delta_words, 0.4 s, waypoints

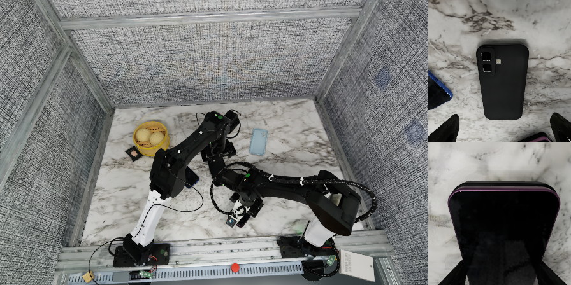R 102 894 279, 1 100 1, -78 1 62, 71. L -6 835 468, -2 100 -1, 97 2 25, 93. Camera 921, -2 83 55, 100 3 0

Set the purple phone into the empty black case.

R down 1 tipaway 0 close 9 L right 0 open 1
